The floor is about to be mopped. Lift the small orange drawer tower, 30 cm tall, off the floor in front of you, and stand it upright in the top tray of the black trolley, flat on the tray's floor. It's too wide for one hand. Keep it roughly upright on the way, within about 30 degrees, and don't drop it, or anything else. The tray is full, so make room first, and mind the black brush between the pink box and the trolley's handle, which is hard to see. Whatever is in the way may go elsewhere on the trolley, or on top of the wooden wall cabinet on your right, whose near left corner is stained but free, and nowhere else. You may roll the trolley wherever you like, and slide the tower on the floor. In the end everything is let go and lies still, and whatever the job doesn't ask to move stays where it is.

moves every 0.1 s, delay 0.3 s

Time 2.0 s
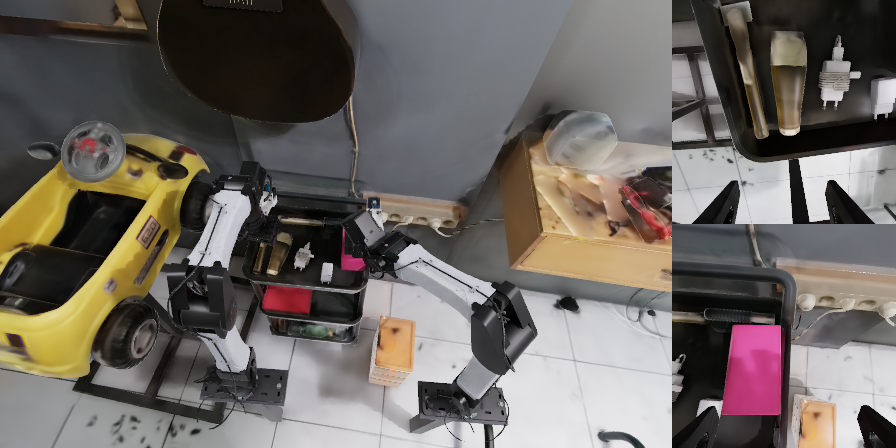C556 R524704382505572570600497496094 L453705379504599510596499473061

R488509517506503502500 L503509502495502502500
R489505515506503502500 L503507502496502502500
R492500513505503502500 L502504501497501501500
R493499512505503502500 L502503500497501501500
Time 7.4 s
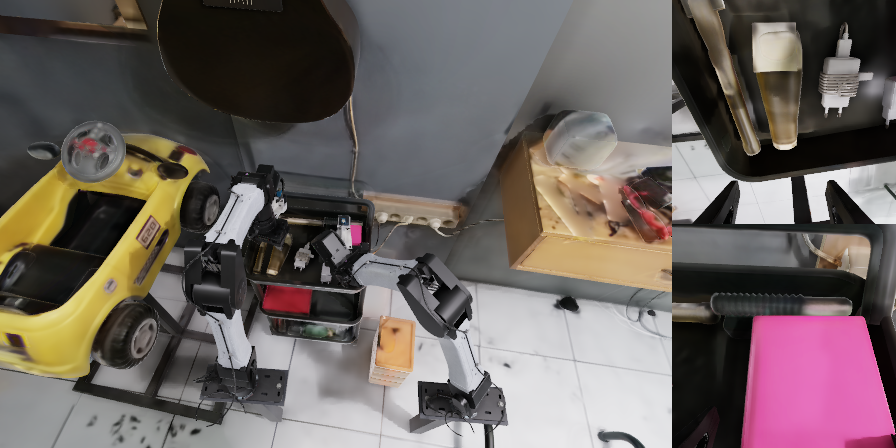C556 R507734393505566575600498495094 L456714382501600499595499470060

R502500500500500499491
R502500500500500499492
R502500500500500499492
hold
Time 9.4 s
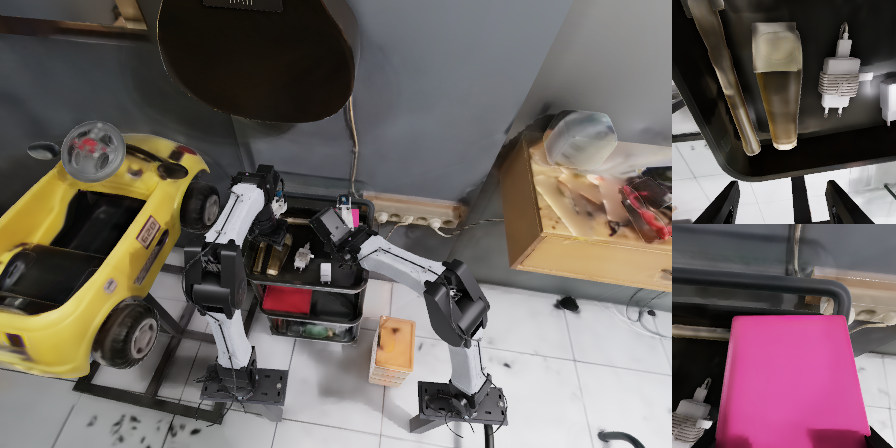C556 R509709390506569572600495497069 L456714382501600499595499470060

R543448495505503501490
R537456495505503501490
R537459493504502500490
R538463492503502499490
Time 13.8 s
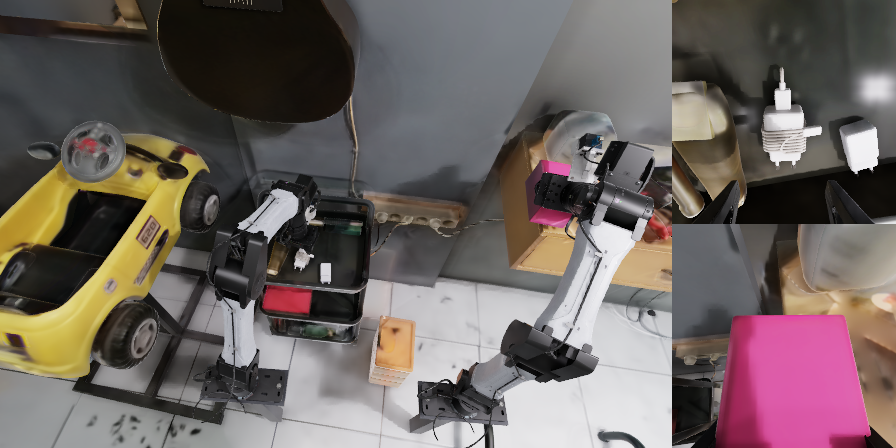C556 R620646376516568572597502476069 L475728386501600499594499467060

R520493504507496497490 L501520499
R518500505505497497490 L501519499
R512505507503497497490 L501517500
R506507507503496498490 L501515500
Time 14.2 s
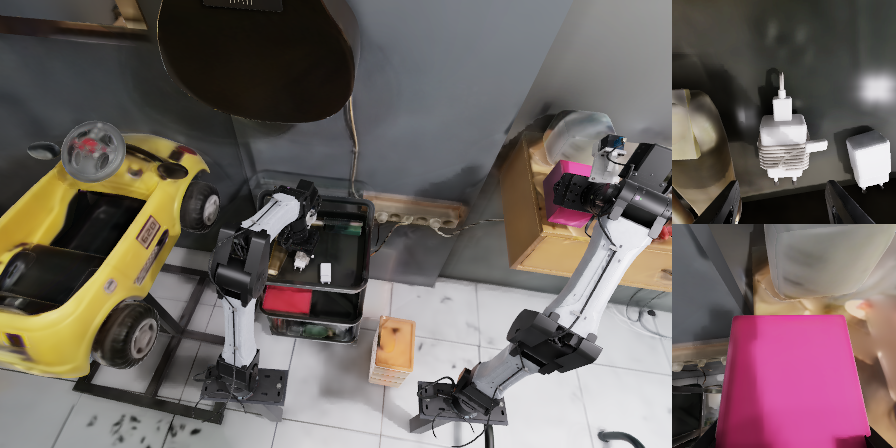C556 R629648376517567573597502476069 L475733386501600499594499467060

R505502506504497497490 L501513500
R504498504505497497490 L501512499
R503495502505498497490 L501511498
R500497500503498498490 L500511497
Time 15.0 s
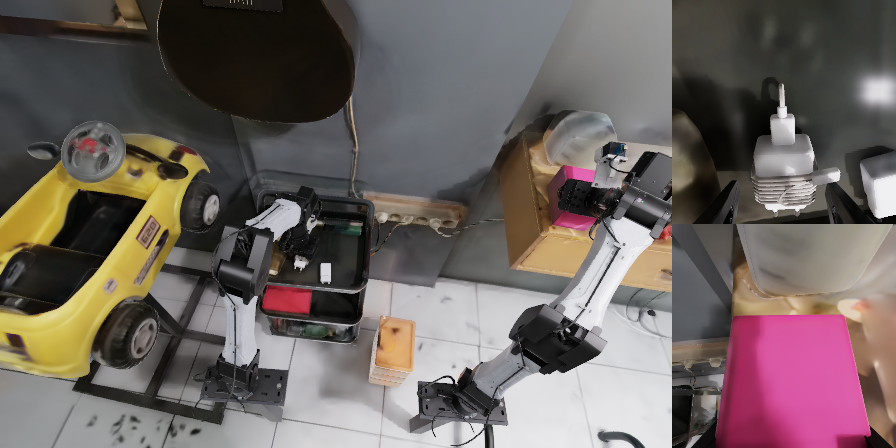C556 R635654379516567573597501477069 L475739386501600500594499467060

R497503495 L500506497
R497502495 L500505497
R497502495 L500505496
R497502494 L500505496
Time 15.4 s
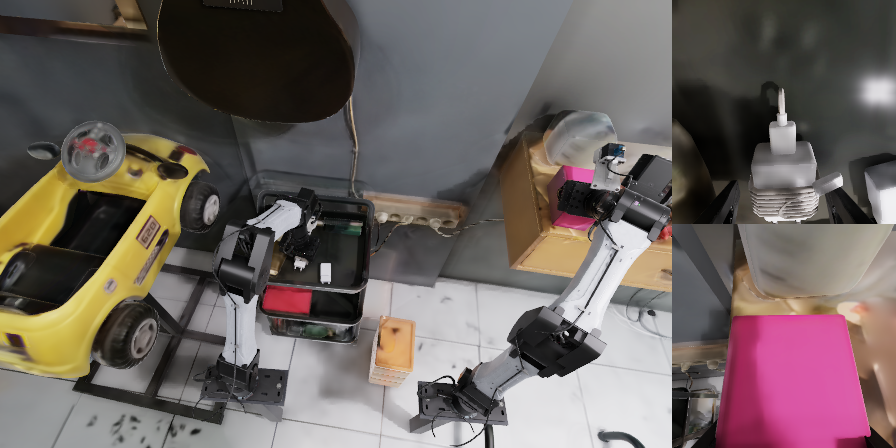C556 R635655379517565574598500478069 L475741386501600500594499467060

R497502494 L500504496
R497502495 L500503498
R497502495
R497502495
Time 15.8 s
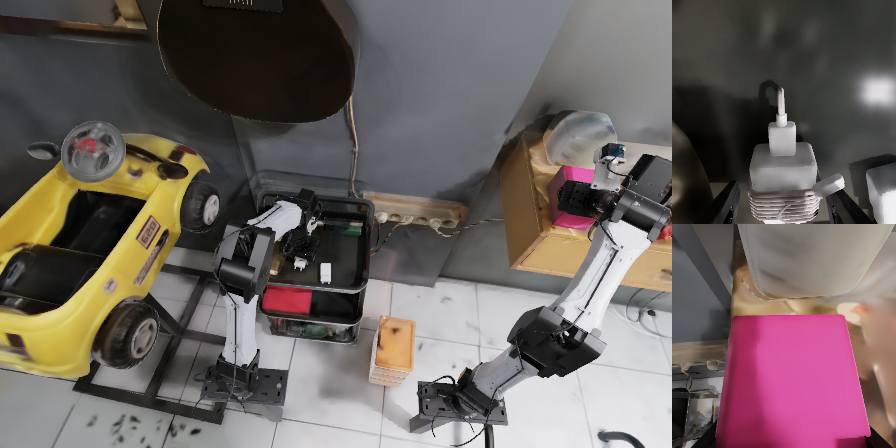C556 R635655379517565574598500478069 L475742386501600499595499468060

R497502496
R498502496
R498502497
R499502498
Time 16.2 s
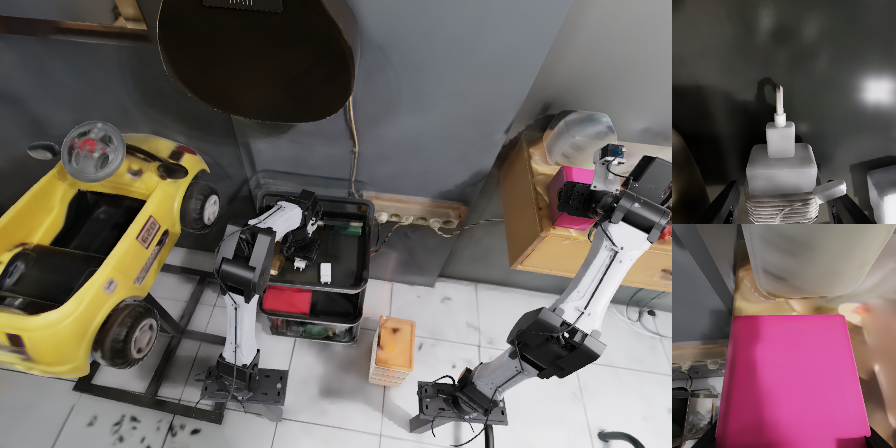C556 R635655379516565575598499479069 L476742386501600499595499468060

R499502498
R499502499
R499502499
R499502499
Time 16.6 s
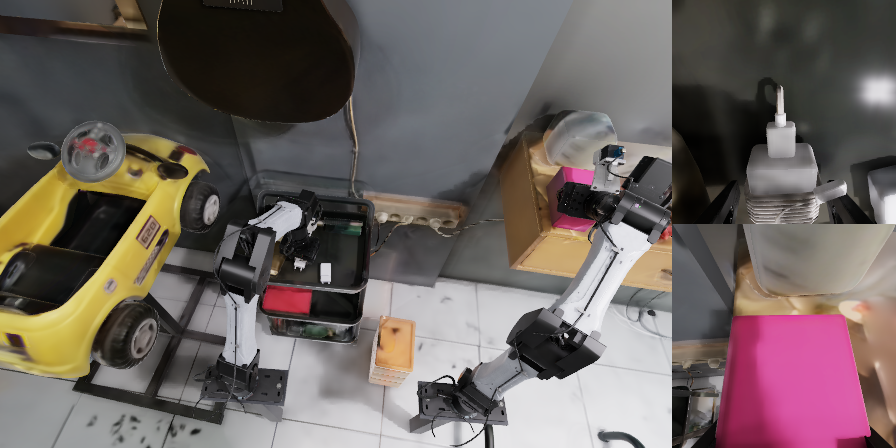C556 R635655378516565574598500479069 L475742386501600499595499468060

R499502499
R499502499499501501516 L500500500500500500473
R499502499499500501516 L500500500500500500473
R500501500499500500512 L500500500500500500485
R503494504502500497500 L500500500500500500491
R505491506504500496500 L500500500500500500491
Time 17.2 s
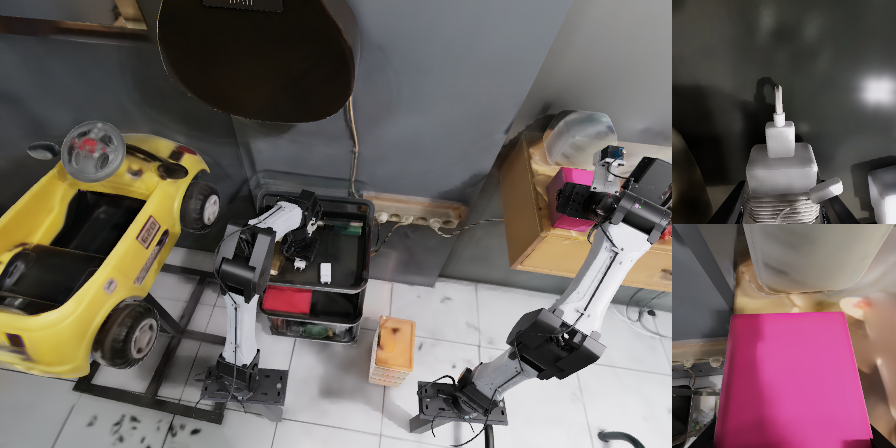C556 R634656377515567573598502478077 L475742386501600499595499468046

R505491506504500496500 L500500500500500500491
R505491506504500496500
R504493505503500497500
R501488496502500497500 L500488500500498500490
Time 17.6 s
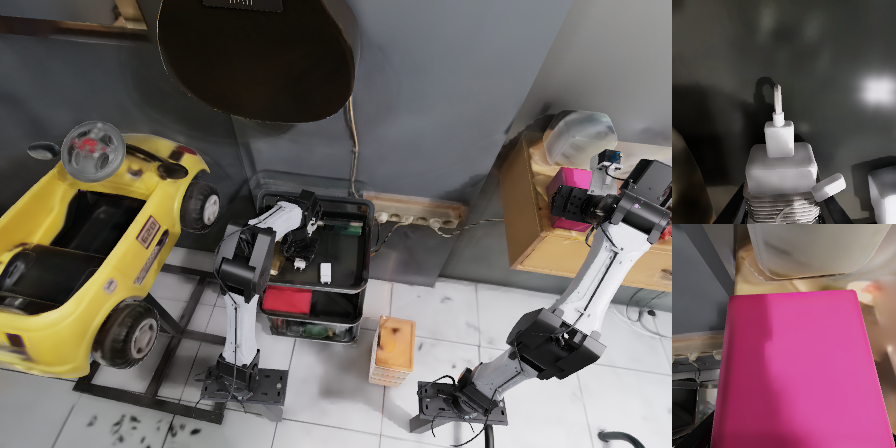C556 R633657376514569572598503478083 L475742386501600499595499468043

R499483486 L500476500500495500490
R495471472 L501466503500490500490
R491463458 L502456508502487499490
R476468457498498500500 L503461510503484498490
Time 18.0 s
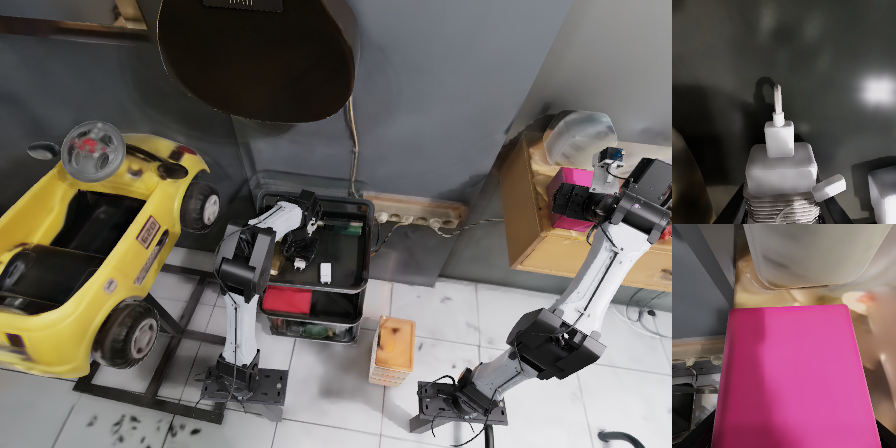C556 R634655377515566573598502478083 L475742385500600498595499469043

R462479460496497502500 L501471506503482498490
R459492469494497504500 L500479503503483498490
R456503478492497504500 L501481504503482497490
R455509484491498504500 L502480508505481496490
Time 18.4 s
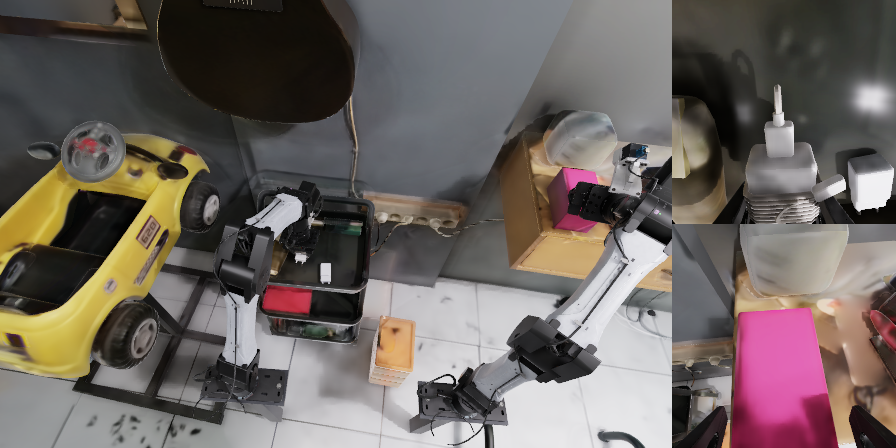C556 R632643366520564575597499475083 L476735387500600498598499482043

R455513487491500504500 L503480510506481496490
R456515485491502504500 L503479512506480495490
R458516485491503504500 L504479514507479495490
R462515486491504503500 L505479516508480495490
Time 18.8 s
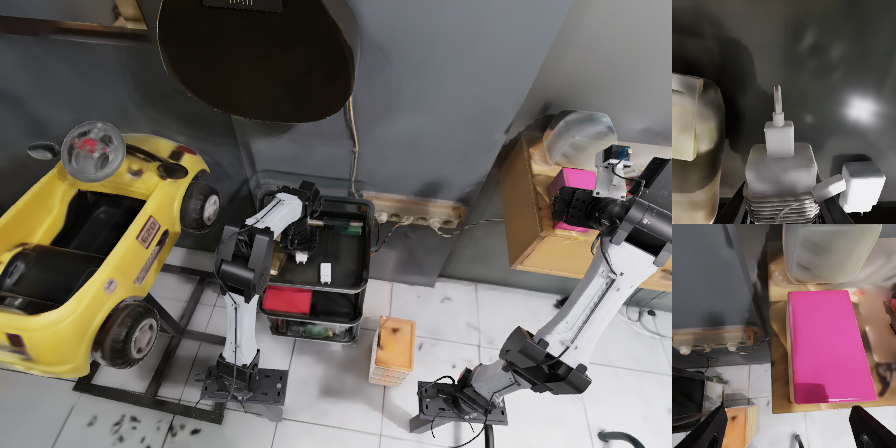C556 R617641363515567573598499481083 L476735387500600497600500498043

R464519487490505503500 L505479518508480494490
R465523488490505503500 L505480519508479494490
R468525488489506503500 L505480519508480494490
R473530489489506502500 L504481519508479494490
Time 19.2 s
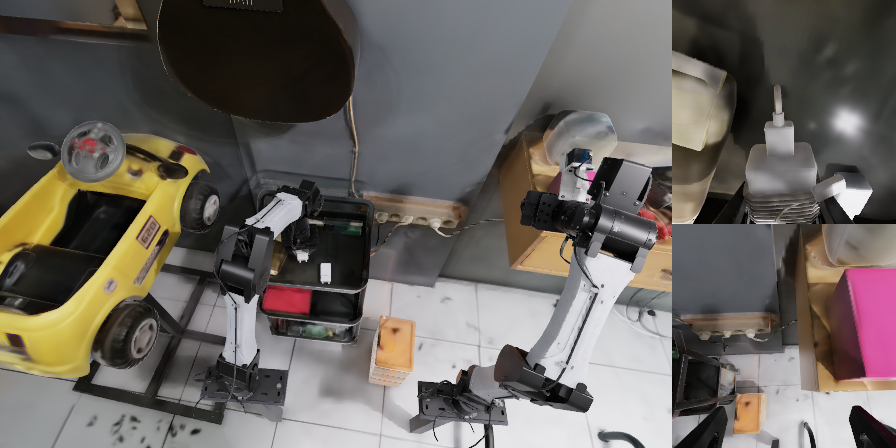C556 R604643361513570570599499483083 L476735388501600499599500514043

R476534491489507502500 L504483518508479494490
R479537492489507501500 L503483518508480494490
R484538497490506501500 L503483519508479494490
R489540500491506501500 L503483519507479494490
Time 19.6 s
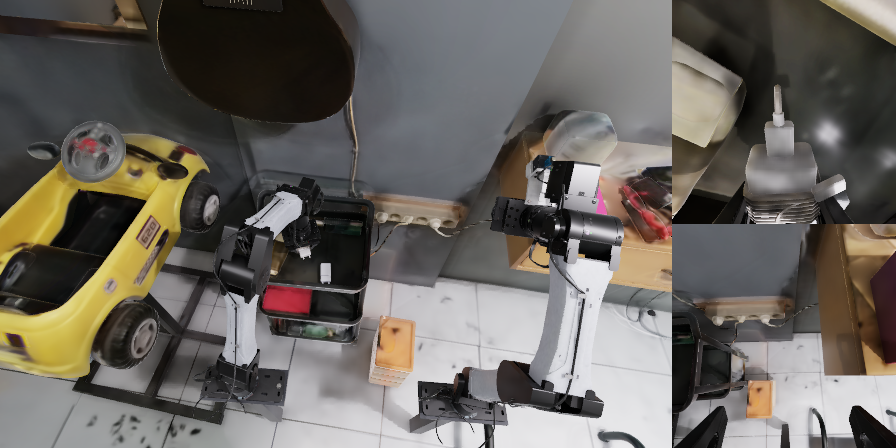C556 R590651359510577563599501484083 L477734391503600503594497533043

R493539502492506501500 L503483518507480494490
R494540504493504501500 L503483519507479494490
R494539505494503501500 L502485518507479495490
R495538505494503500500 L502485518507479495490
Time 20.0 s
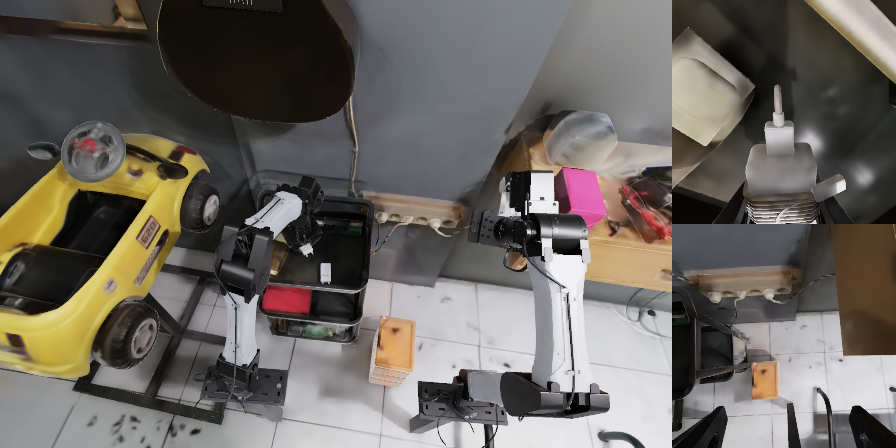C556 R585662359510584554598501481083 L478733393504600506588494548043

R494539506494502500500 L502485518507479495490
R494540506494502500500 L503485519507479495490
R495541506493502501500 L503486519507480495490
R494543506493501501500 L502487519507480496490
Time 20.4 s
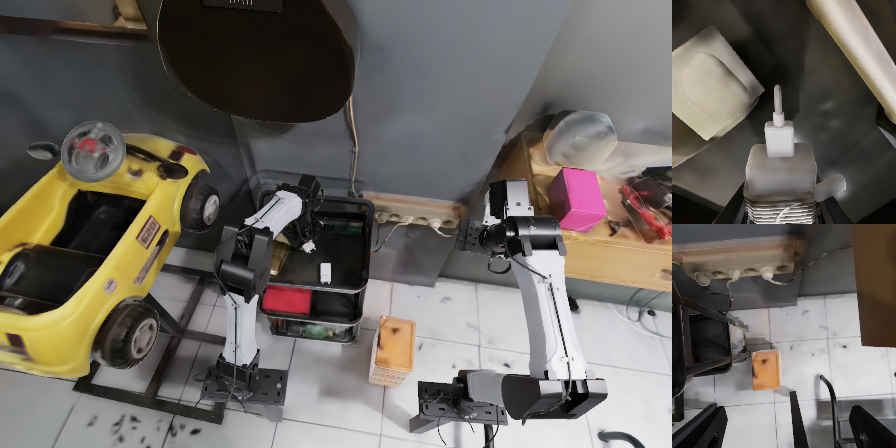C556 R582676360509588546598501479083 L478733395505599509576491565043

R493545507492501501500 L502488519506479496490
R492546506492501501500 L502489518506480496490
R491547507491501501500 L501490518506480497490
R491547506491501502500 L500491517506479497490
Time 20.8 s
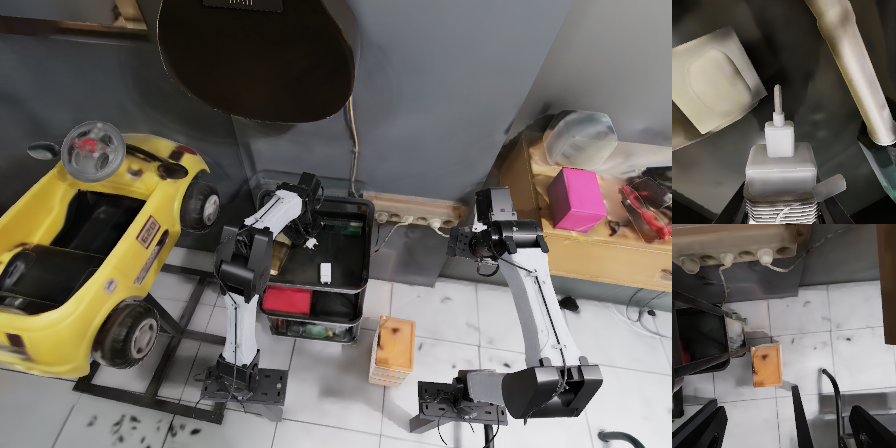C556 R581687361509591541597501477083 L479732397506599512564487576043

R491546506491500502500 L500492517505480498490
R490547504491500502500 L499492517506480498490
R489548504491500502500 L500492517506480498490
R489547503491500502500 L500492515506481498490
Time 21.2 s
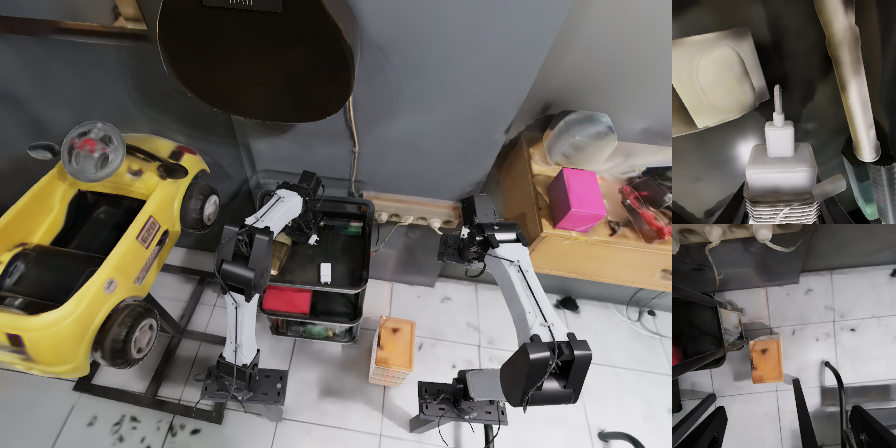C556 R579701364508594534597500476083 L479731399506599515548484586043

R490548502490500502500 L501494515505483498490
R490549502490500502500 L502496515505486498490
R490547501491500502500 L502496516505488498490
R490548500490500502500 L502501515505490499490
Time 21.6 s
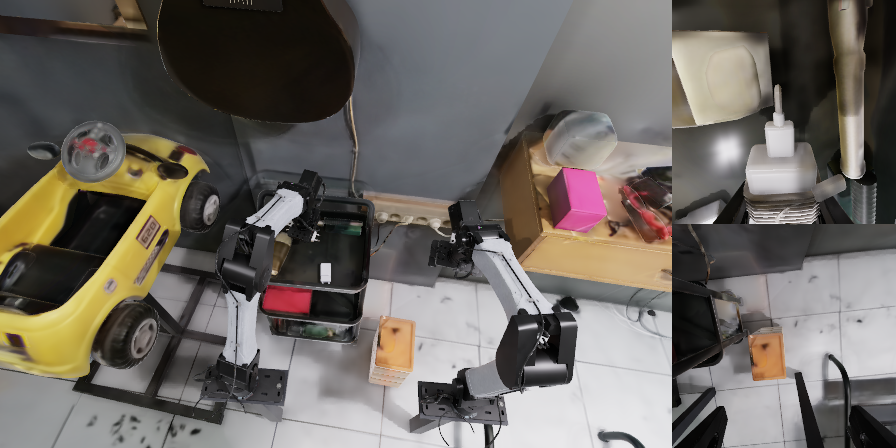C556 R577716366506596526597500476083 L479732402504598518530482594043

R490549499490500502500 L501505515505492499490
R491547499490500502500 L501508514505494499490
R490549497489500502500 L501510512504495499490
R490549497489500502500 L500513509503495499490
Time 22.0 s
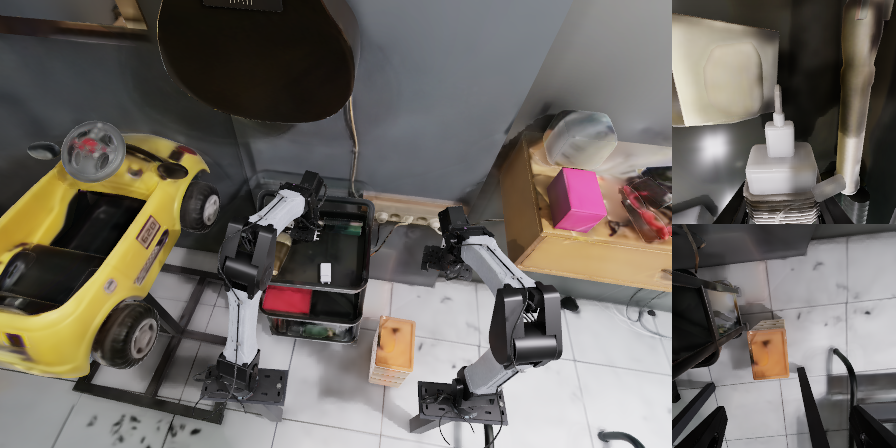C556 R575727368504598520597500476083 L479734403503598519521481596043

R490548496489500502500 L499515508502495500490
R491544495489500502500 L499510509502496500490
R492536495491500502500 L499504511502498500490
R492529496492500502500 L499499511
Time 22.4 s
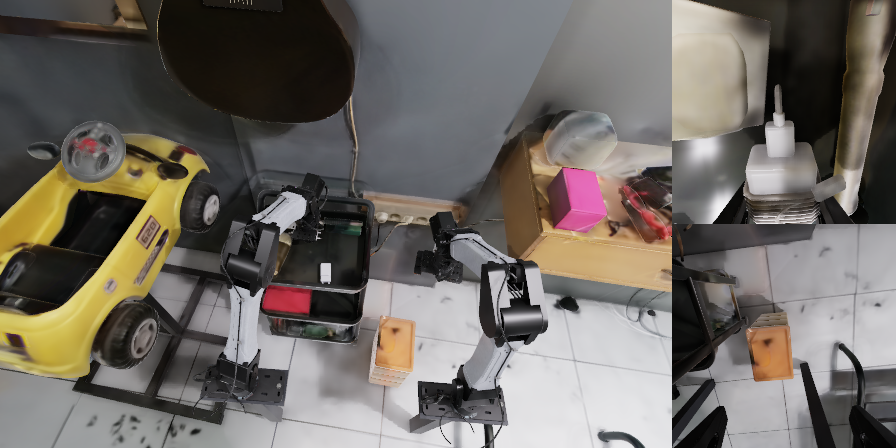C556 R573741371503599512597501475083 L480739406503598521516479596043

R493523498493500501500 L499497512503499500490
R493519498494500501500 L499498512
R495515496494500501500 L499498511
R495514493494500500500 L499498513
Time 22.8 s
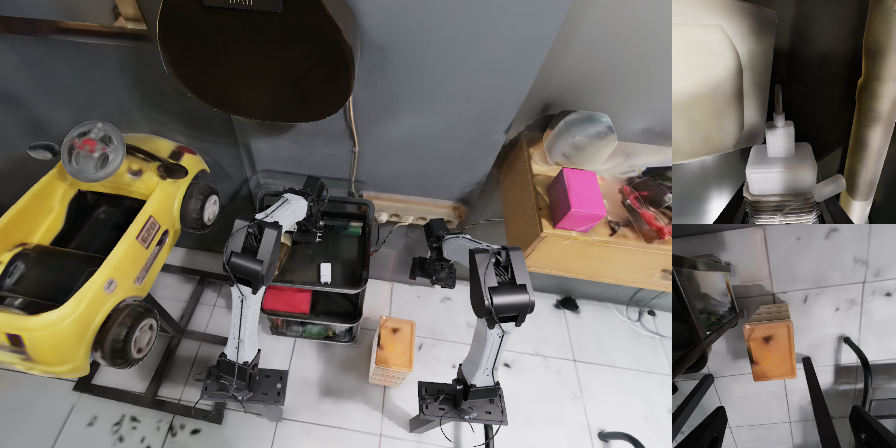C556 R571752371501600505597501475083 L480741406503598521515479597043

R496513492494499500500 L500498514
R496514492493499500500 L500499515
R496515492493499500500 L500499514
R496515492493499500500 L499499513
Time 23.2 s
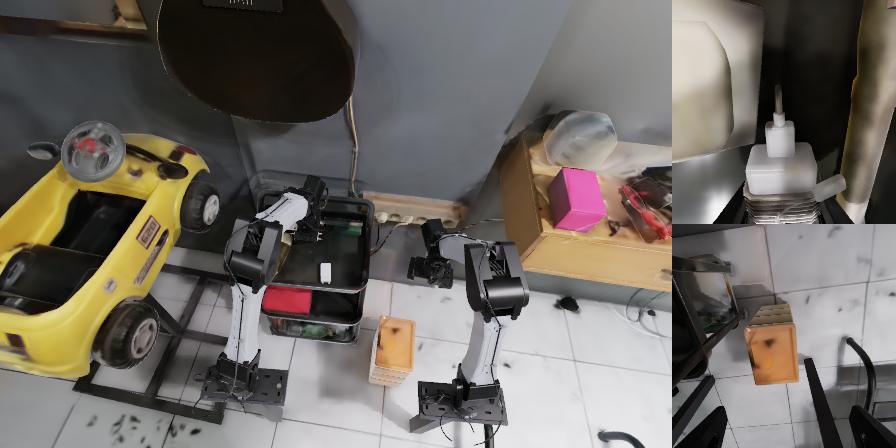C556 R571755372500600505597501474083 L481741407503598521515479597043

R496512491493499500500 L499499512
R497509490494499500500 L499499510
R497507490494500500500 L498500509
R497506490494500500500 L498499508
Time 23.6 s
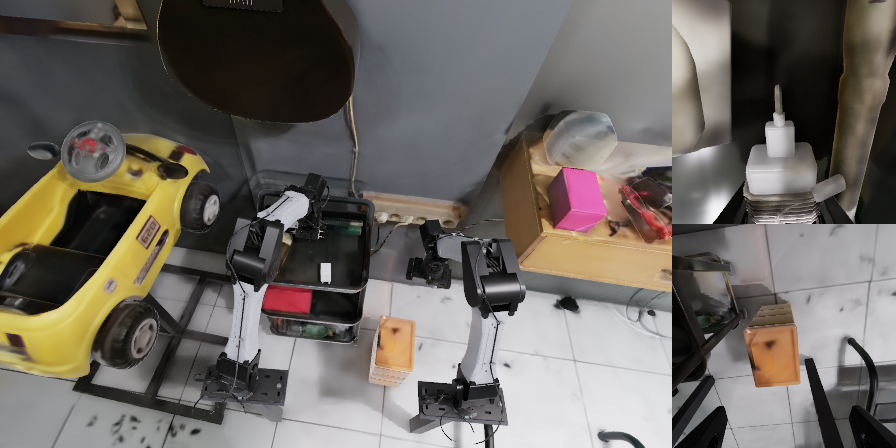C556 R570758373500600503597501474083 L481741409503598521515478597043

R498506489494500500500 L498499508
R498506489494499500500 L498500508
R498506489494499500500 L498499508
R499504491495499500500 L498500506
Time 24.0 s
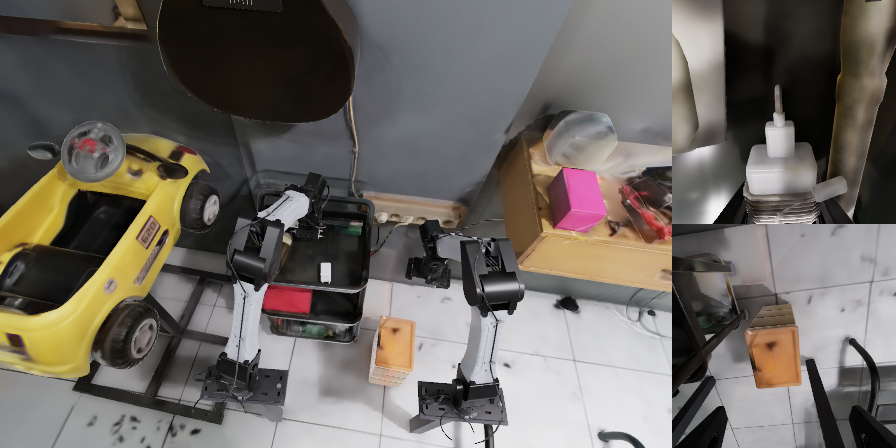C556 R570758374500600504597501474083 L481741409503598521515478597043

R500502494497500500500 L498500505
R500500497 L498500503
L498500502
L498500501
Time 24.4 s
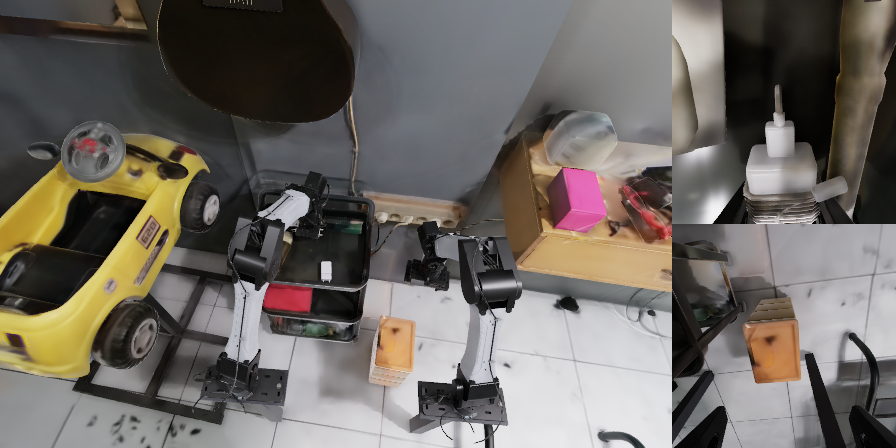C556 R569760371499600499597500475083 L482741411503597522514477596043

hold
hold
hold
hold
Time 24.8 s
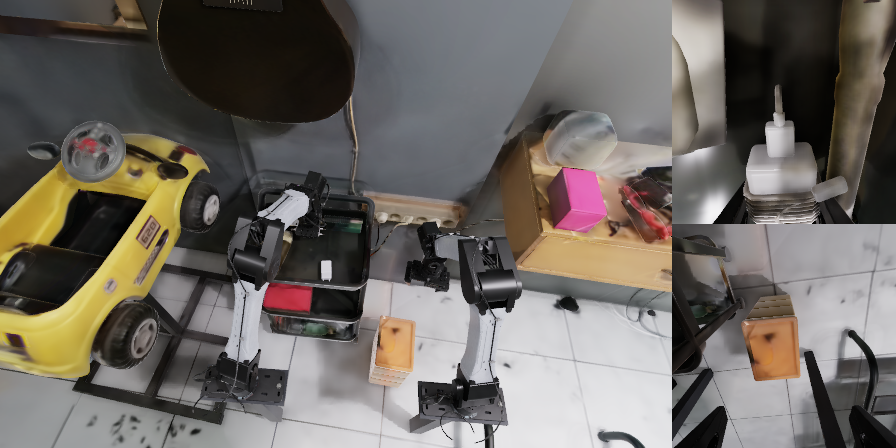C556 R569760371499600498597500475083 L481741411504597523514477596043

R499505501499499500490 L499500499500500501514
R499510501498499501490 L499500499500500501512
R498519501497499502494 L499500499500500500509
R497525501495498503500 L501498498
R496532503495497504500 L502491498
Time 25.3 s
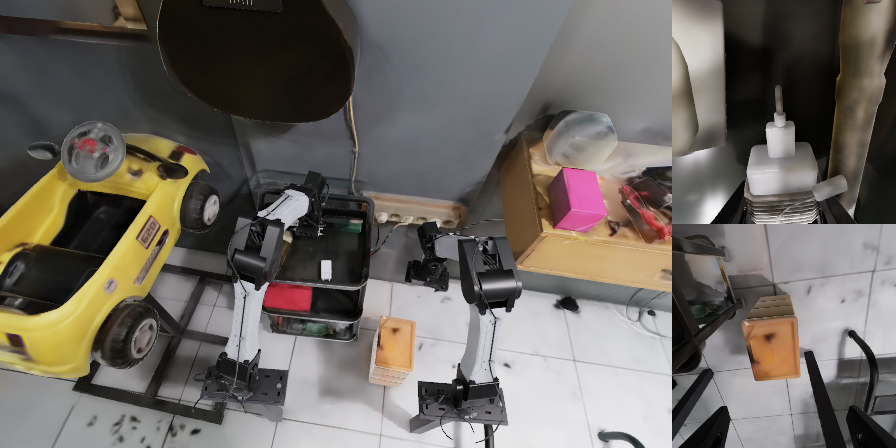C556 R569761371499600498597500474074 L481742412503597523514477596054

R495535505495497505500 L502484498
R495537505495496506500 L502477498
R495538505494496507500 L502470499
R495539505494496507500 L502459498
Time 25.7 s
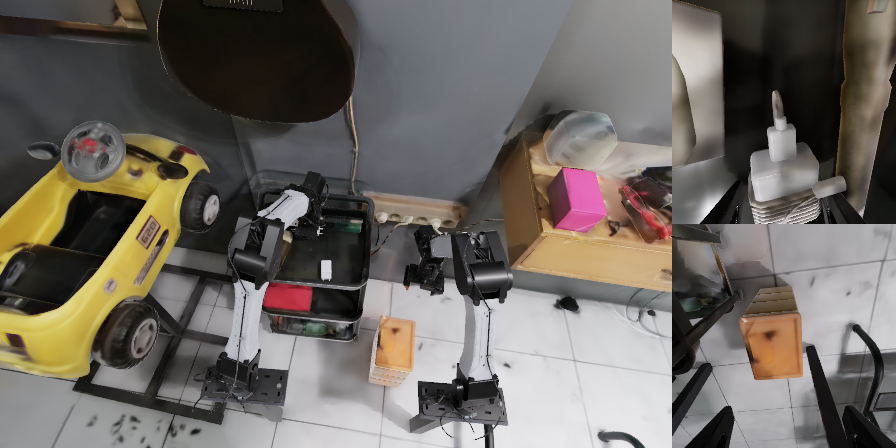C556 R568769371497600491597501475074 L481742412503597523514477596054

R496539505494496507500 L503450496
R497539503494497507500 L504453491500506500500
R498538502493496507500 L505458485499512501500
R498538500492496507500 L507470477497519502500
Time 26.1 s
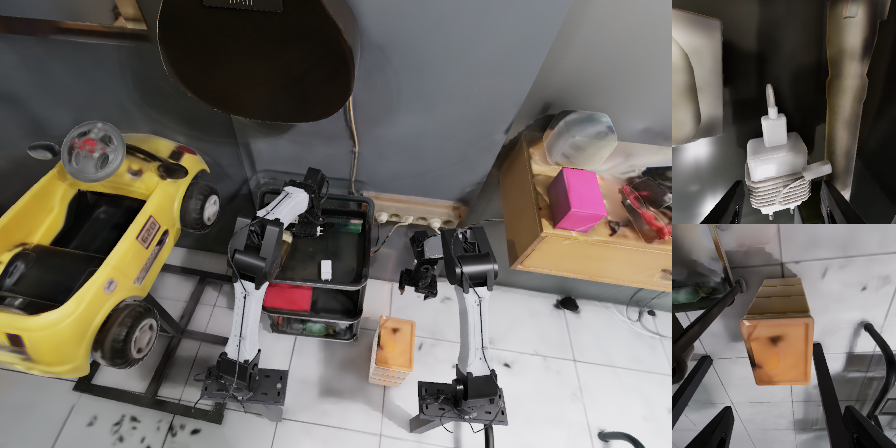C556 R565781372492598484597505478074 L481738413502597523514477596054

R498538498491496507500 L510479473496524502500
R498538494490497507500 L513483472496527502500
R498538491489497507500 L516487468495529502500
R498537489489497507500 L518489467495531501500
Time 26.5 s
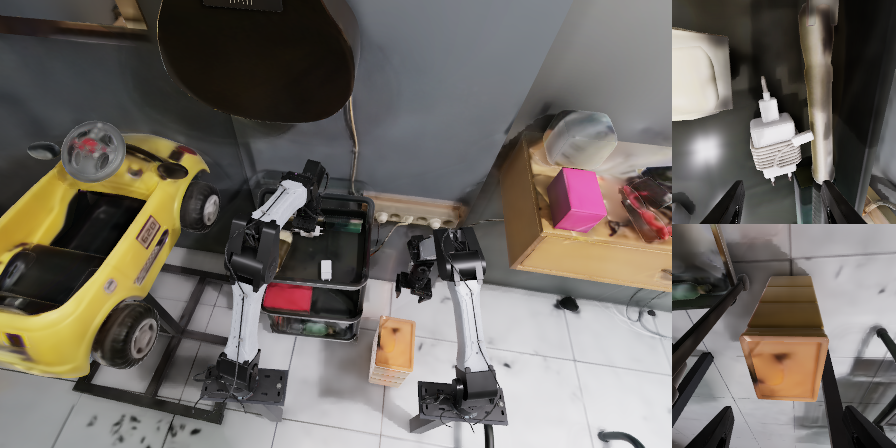C556 R564794375486597478598509480074 L480730411502598522523478595054

R498537489488496507500 L518490467495531501500
R498536488489497506500 L517489467495531500500
R499536487490497506500 L517488468496530500500
R499535484491498504500 L517488468496530500500
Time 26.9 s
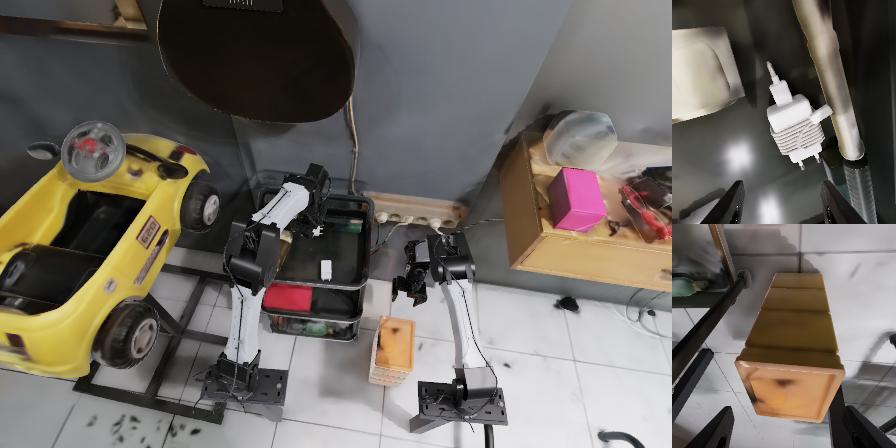C556 R562808376482594471597513482074 L482730405502598517548484586054

R500536484492498503500 L517488468495530500500
R500535485494499502500 L517489468495530500500
R499534486495499502500 L516490467495530500500
R499529486495499502500 L515490466495530500500
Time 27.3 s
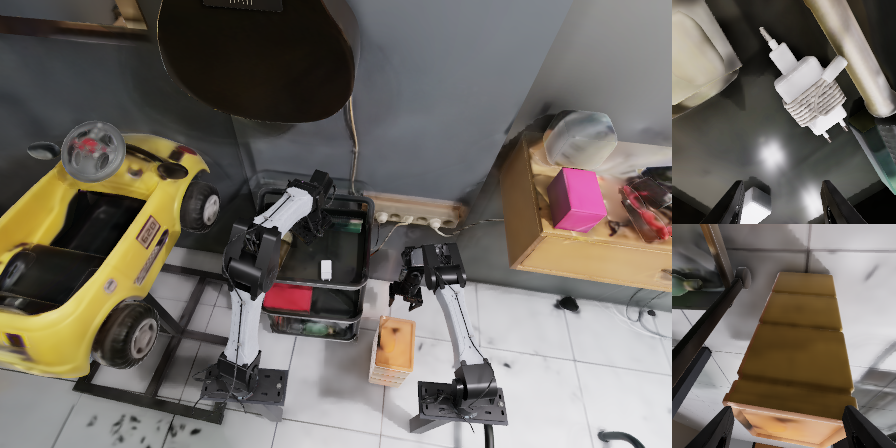C556 R561820376479592466597516483074 L485731398503599512570489570054

R499526488496500502500 L515489467495530500500
R500518488496500501500 L514489468495529500500
R500512488495499501500 L514489470495527500500
R500507488495499501500 L511489473496522500500
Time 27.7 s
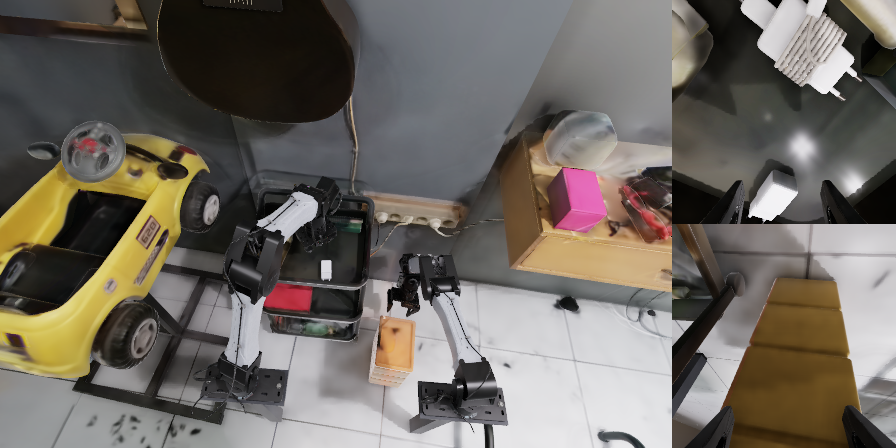C556 R561833376478591465597517483074 L488732390502600507589495546054

R500504489496499501500 L510489476496519499500
R500501486495499501500 L508488478497516499500
R500501487495499501500 L508488479497515499500
R500501487495499501500 L508488479497514499500
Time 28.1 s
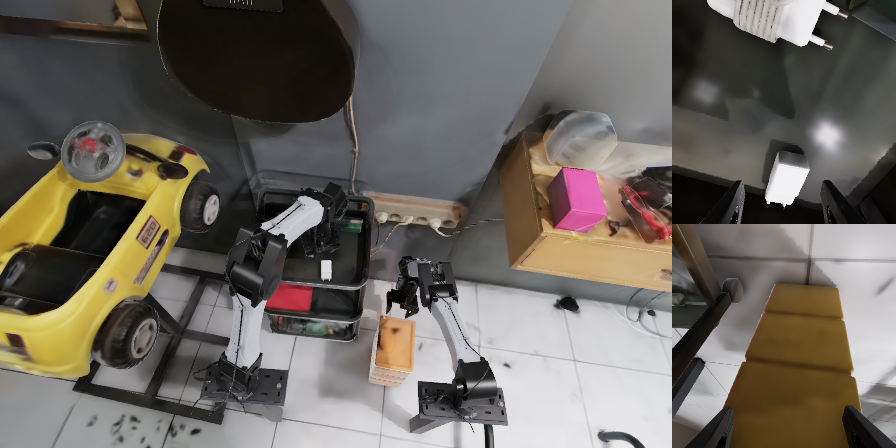C556 R560836376478591465597517483074 L491732385500600503597499525054

R500501488496499501500 L507488481497511499500
R500501489497499501500 L507489481497510499500
R500501491 L506489481497511499500
R500500495 L506489482498509499500
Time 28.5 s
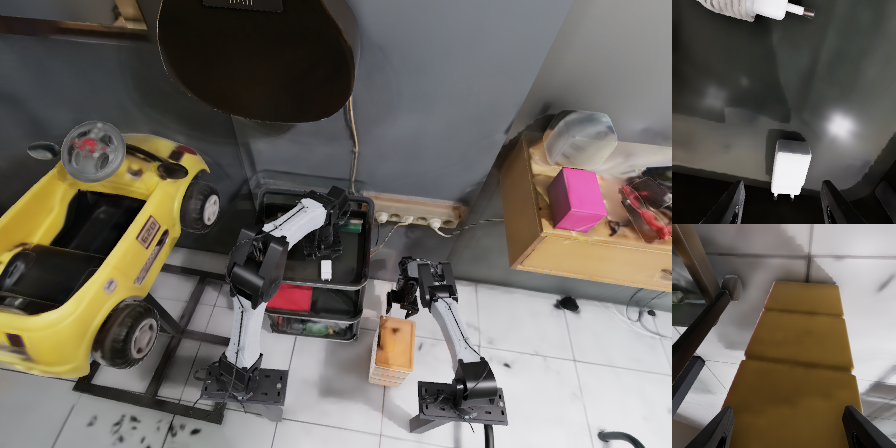C556 R560836375478591464597517483074 L492733383500600501599500514054

L505488485498506498500
R500498503 L504487487499503498500
R500498503 L503487489499502498500
R500499503 L504487489
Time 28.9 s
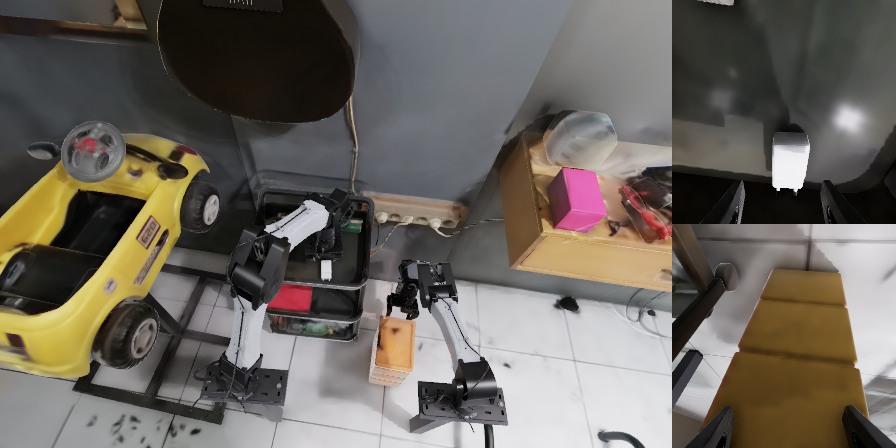C556 R560837372477589461597517483074 L493733380499600500600501506054

R500498507 L504487489
R500498508 L504489490
R500498507 L503494492
R500498507 L501499495
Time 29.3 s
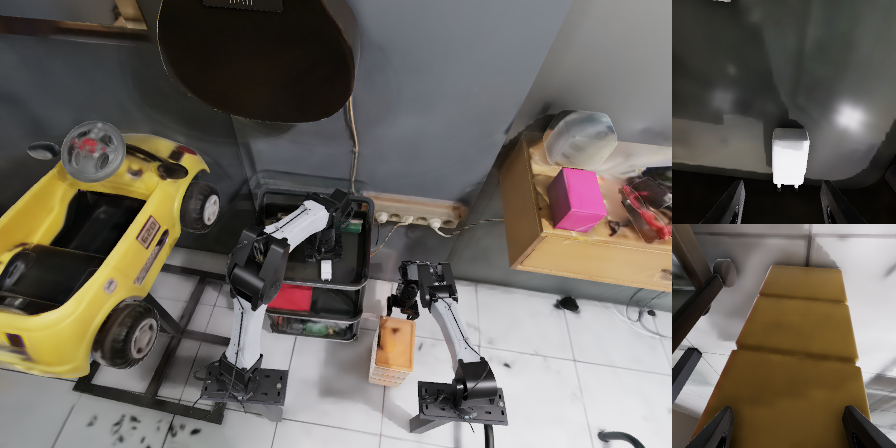C556 R560837371477589460597517483074 L493732380499600500600501504054

R500498507 L500502497
R500497505 L501502499
R500497505
R500497505
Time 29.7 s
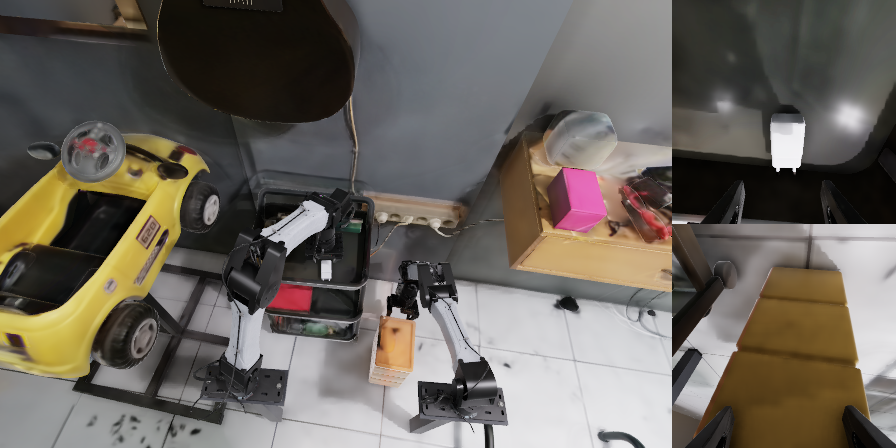C556 R560837371477589461597517483074 L493729378500600500600500503054

R500497504
R500497504
R500497504
R500498503
hold
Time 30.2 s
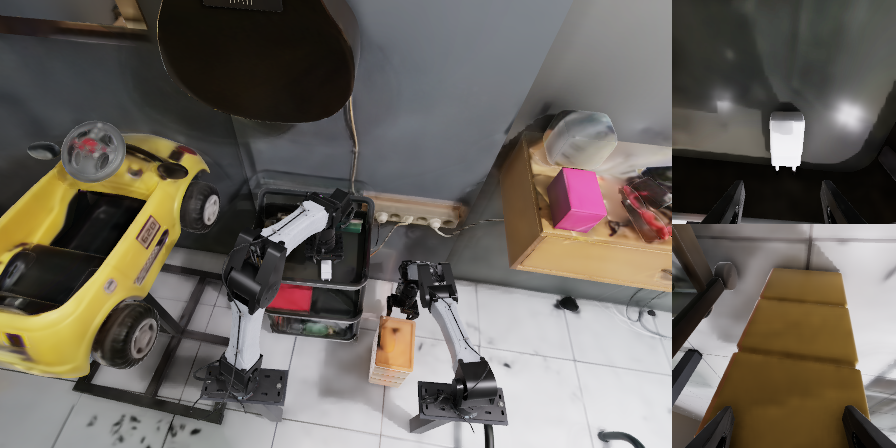C556 R560837372477589461597518483074 L493729377500600499600500503054

hold
hold
hold
hold
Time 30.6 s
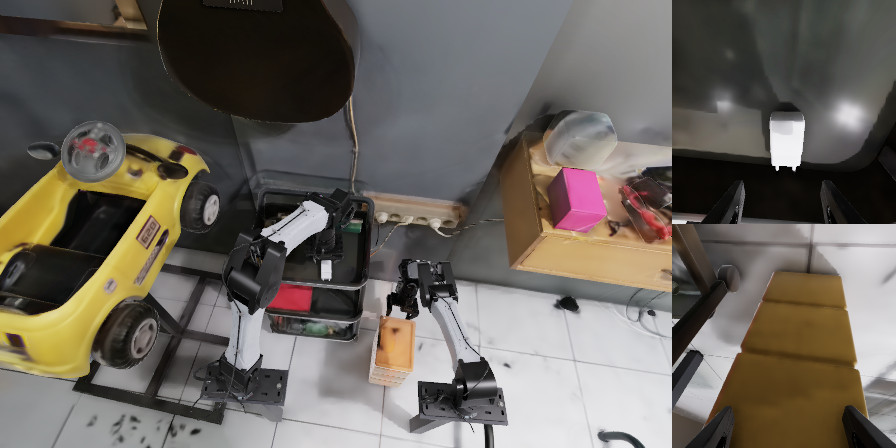C556 R560836373477590462597518483074 L493729377500600499600500503054

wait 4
R500505495 L501508499
R499510490 L503516497500501500500
R500512486499502500500 L502522497
R500514481498502500500 L501525498
R500511481497504500500 L501524501
R500508484498505500500 L501521502
R500505488499505500500 L501515503
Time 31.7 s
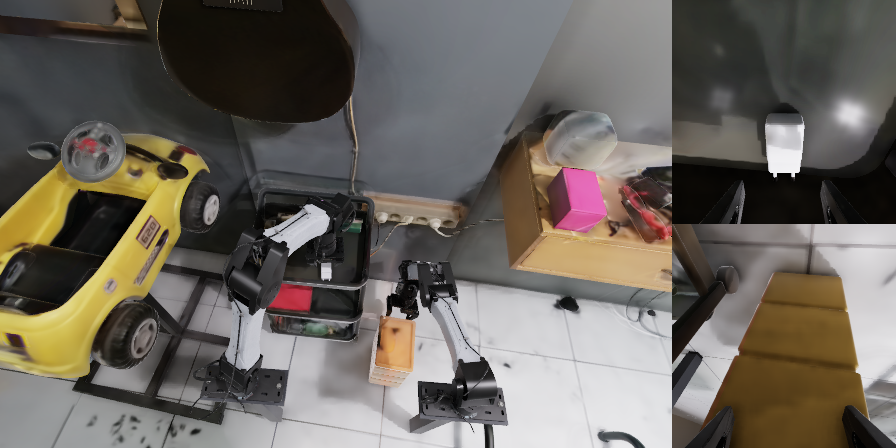C556 R560838371477590462597518483074 L494733376500600499600500502054

R499502489498505500500 L501513502
R499502486497505501500 L500512501
R499502484496505501500 L499513500
R499502483495504501500 L499511500
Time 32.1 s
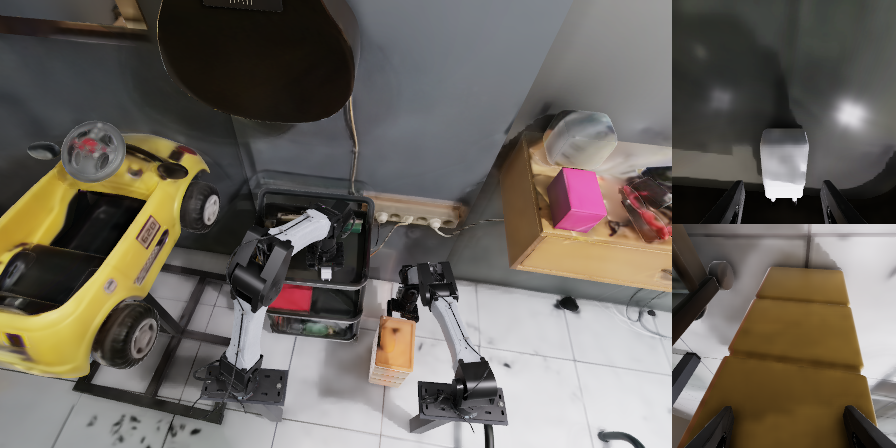C556 R560840368476590463597518481074 L494739376500600499600500502054

R500502480494505501500 L499508500
R500503477493506501500 L499505500
R501503475493506501500 L499504499
R501503475492505501500 L498504498
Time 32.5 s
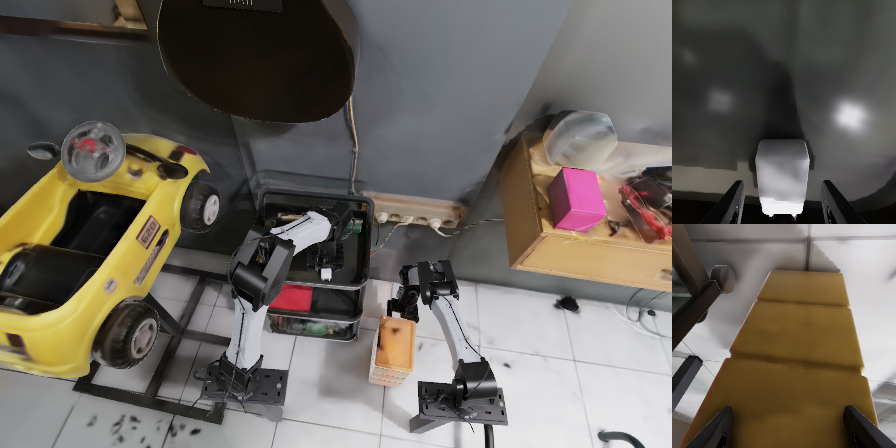C556 R560840368476590465596518480074 L494741377501600500600499502054

R500503475492504500500 L498504498
R500503474491504500500 L498504498
R500503474491504500500 L499502499
R500503474492503500500
